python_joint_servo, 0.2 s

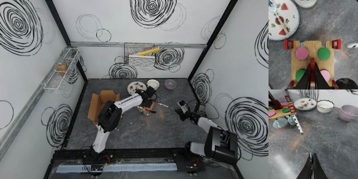R joints -20 73 27 -5 -43 -40, 301 -288 87, 65 49 -58, 60 -80 0, 6. L joints -46 119 98 -43 -9 -18, 362 -42 103, 40 -20 -89, -44 -90 1, 9. Camera -138 82 884, 64 -3 -77, -2 -100 2
right.servo_j([-0.355, 1.280, 0.471, -0.095, -0.756, -0.702])
right.gripper.move(0.006)
left.servo_j([-0.810, 2.077, 1.703, -0.753, -0.160, -0.315])
left.gripper.move(0.009)

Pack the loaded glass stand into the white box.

right.servo_j([-0.344, 1.291, 0.466, -0.068, -0.726, -0.675])
right.gripper.move(0.000)
left.servo_j([-0.812, 2.089, 1.732, -0.798, -0.168, -0.334])
left.gripper.move(0.000)
